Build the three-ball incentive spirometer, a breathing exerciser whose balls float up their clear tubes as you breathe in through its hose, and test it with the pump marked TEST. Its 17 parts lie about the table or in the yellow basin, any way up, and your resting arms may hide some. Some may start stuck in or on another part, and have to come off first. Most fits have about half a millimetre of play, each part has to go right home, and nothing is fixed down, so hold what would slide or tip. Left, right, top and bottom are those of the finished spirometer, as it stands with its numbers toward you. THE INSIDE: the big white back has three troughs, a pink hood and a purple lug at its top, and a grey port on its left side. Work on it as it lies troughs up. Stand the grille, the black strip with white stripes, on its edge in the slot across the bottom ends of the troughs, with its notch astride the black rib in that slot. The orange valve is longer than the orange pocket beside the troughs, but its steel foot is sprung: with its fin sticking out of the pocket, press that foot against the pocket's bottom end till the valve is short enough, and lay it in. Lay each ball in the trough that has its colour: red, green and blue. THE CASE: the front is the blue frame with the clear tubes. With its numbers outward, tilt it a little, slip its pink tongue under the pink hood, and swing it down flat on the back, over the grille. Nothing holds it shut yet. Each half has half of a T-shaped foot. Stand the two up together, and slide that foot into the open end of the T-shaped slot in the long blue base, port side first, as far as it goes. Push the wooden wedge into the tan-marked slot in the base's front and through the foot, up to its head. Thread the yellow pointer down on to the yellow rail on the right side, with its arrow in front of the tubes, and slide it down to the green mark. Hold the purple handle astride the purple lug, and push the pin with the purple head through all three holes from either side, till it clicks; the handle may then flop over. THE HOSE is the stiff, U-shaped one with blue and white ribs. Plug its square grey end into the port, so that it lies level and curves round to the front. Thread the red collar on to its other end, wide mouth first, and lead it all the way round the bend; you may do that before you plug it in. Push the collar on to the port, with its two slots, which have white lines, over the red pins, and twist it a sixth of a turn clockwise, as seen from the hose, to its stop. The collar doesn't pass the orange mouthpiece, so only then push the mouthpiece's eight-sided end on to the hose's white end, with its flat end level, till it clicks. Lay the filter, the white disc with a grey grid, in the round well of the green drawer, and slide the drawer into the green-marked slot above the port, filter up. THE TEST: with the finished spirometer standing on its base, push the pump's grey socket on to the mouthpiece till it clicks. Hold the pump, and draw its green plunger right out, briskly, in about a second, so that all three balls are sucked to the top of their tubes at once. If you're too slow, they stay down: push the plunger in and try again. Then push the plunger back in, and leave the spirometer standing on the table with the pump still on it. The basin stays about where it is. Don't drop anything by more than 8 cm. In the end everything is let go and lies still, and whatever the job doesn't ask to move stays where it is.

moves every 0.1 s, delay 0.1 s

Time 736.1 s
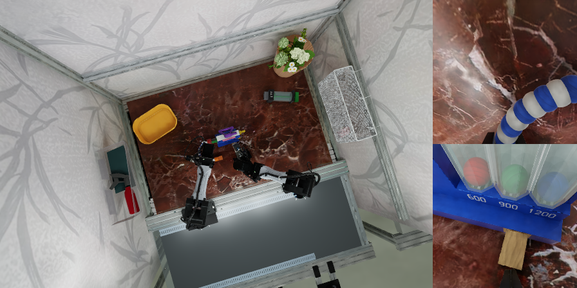C587 R528838258466572561585496552000 L488834237497600506514494599015

R496501506
R497501506
R497500506
R497500506
R497500506
R497500505
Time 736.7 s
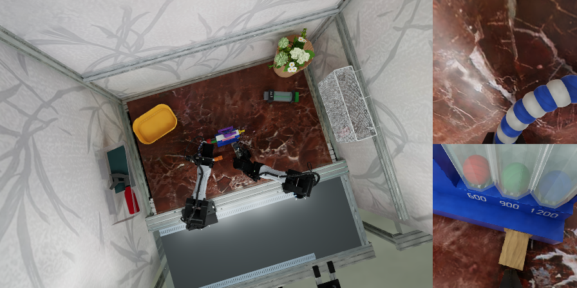C587 R527839259466572560585496553000 L488834237497600506513494599015

R497499504
R498498503
R498498502
R498498502
R499498502
